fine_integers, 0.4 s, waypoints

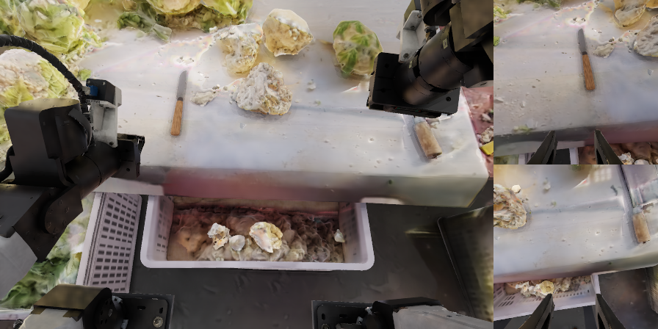R 320 -209 224, 36 -6 -93, -14 -99 1, 42. L 293 215 129, 74 -5 -67, -7 -100 -1, 38. Camera 49 -5 570, 42 1 -91, 4 -100 0
32048,-20890,22364,30489,-2140,5671,4187,29283,21498,12919,28505,-1078,12614,3838

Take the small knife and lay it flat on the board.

32028,-20925,22386,30535,-2161,5670,4208,28828,21415,13043,28527,-1235,12396,3786
